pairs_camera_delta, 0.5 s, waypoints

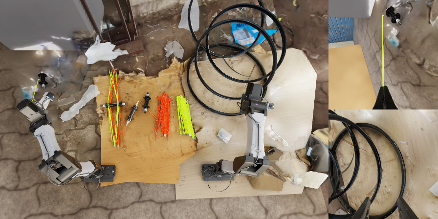R 454 -33 999, 37 -8 93, -8 99 11, 41. L -710 -24 976, -69 -36 63, 36 58 73, 2. Camera 1170, 2 -31 -95

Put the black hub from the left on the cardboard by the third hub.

R: rotation rx=+0.0 ry=+0.0 rz=-0.1 grip=+1 | L: position x=+208 y=-10 z=-28 rotation rx=+20.0 ry=+20.9 rz=-10.1 grip=-2
